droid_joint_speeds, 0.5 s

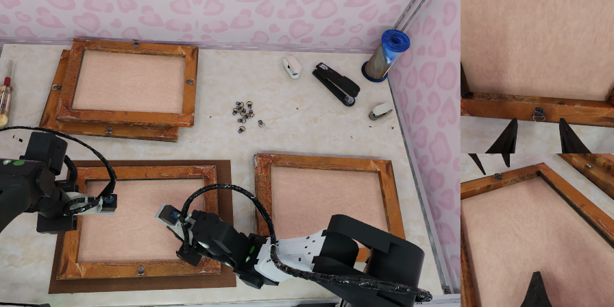R joints 62 103 33 35 2 -1, 202 60 38, 41 70 -58, 87 -49 2, 0. L joints -5 83 46 -51 3 81, 229 273 55, 3 -5 -100, -100 -6 -2, 47. Camera -8 11 863, 43 -10 -90, -4 -100 9

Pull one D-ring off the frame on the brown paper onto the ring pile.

[0.01, 0.00, 0.02, -0.02, 0.03, 0.00, 1.00, 0.00, 0.08, -0.11, 0.18, 0.00, 0.00, 0.51]
